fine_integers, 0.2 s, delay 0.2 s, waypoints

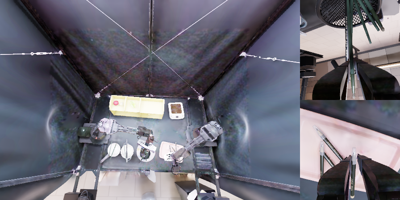R -189 -209 58, -1 -1 -100, -15 99 -1, 5. L -190 38 176, -64 23 -73, -39 -92 6, 5. Camera -216 3 1248, 44 -1 -90, 2 -100 2
-18890,-20859,5791,2395,-31226,205,525,-19001,3794,17562,-27775,6064,11022,471

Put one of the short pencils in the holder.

-19008,-18095,9641,1891,-30135,-91,0,-18040,3231,13243,-27580,5881,11002,0
